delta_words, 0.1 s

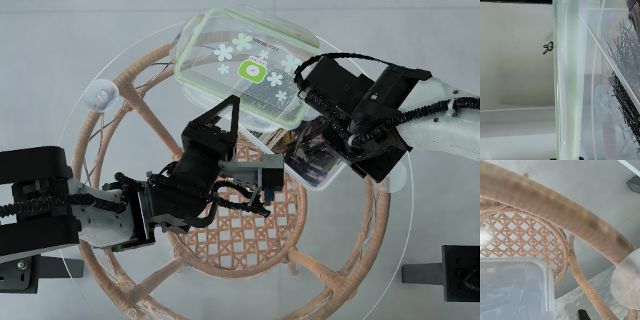R 164 834 174, 2 100 -2, 76 -3 -65, 16. L -16 776 235, 44 14 89, -2 99 -15, 11. Camera 854, -1 98 20, 100 1 0

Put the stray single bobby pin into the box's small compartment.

R right 1 near 1 open 7 L left 3 down 1 near 2 tipnear 1 tipleft 2 close 11
